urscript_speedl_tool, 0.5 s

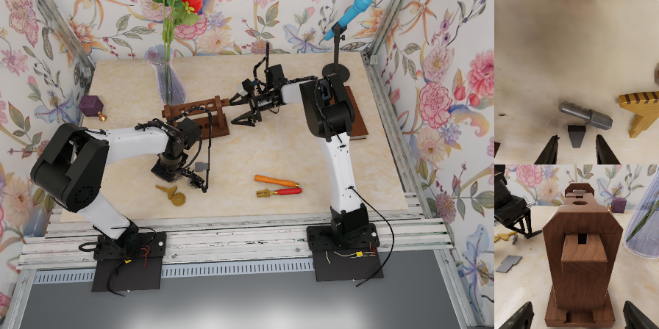R -60 756 610, -96 17 -23, -23 0 97, 77. L -263 806 411, -31 94 15, -46 -1 -89, 36. Camera 829, -1 88 47, 100 1 0

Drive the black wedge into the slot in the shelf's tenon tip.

speedl(in_tool([0.000, 0.000, 0.000, 0.00, 0.00, 0.00]), a=5) # right
rq_move(43) # right
speedl(in_tool([0.001, -0.001, 0.008, 0.00, 0.00, 0.00]), a=5) # left
rq_move(156) # left
